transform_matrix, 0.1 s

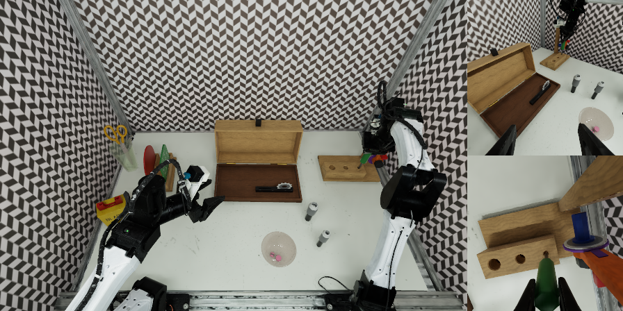R 486 -441 153, 28 -7 -96, -22 -98 0, 22. L 239 121 287, 55 -78 -29, -81 -58 2, 64. Camera -119 57 879, 63 1 -77, 0 -100 -2
right matrix: 0.935 -0.218 0.278 0.486 -0.207 -0.976 -0.067 -0.441 0.286 0.005 -0.958 0.153; gripper: 0.022
left matrix: 0.183 -0.813 0.553 0.239 -0.227 -0.582 -0.781 0.121 0.957 0.017 -0.291 0.287; gripper: 0.064

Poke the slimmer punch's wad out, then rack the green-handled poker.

right gripper: 0.000
left matrix: 0.138 -0.818 0.558 0.235 -0.218 -0.575 -0.789 0.125 0.966 -0.013 -0.258 0.304; gripper: 0.065
